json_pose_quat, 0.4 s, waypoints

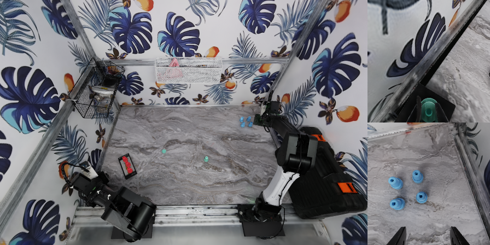R 498 -424 123, 61 -15 -78, -24 -97 0, 47. L 173 523 83, 62 47 -63, 59 -81 -2, 16. Camera -117 61 884, 63 0 -78, -1 -100 -1
{"right": {"position": [0.498, -0.424, 0.123], "rotation": [0.041, 0.935, -0.115, 0.332], "gripper": 0.047}, "left": {"position": [0.173, 0.523, 0.083], "rotation": [0.141, -0.860, -0.276, -0.406], "gripper": 0.016}}

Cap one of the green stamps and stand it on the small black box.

{"right": {"gripper": 0.048}, "left": {"position": [0.172, 0.515, 0.070], "rotation": [0.122, -0.867, -0.276, -0.398], "gripper": 0.000}}
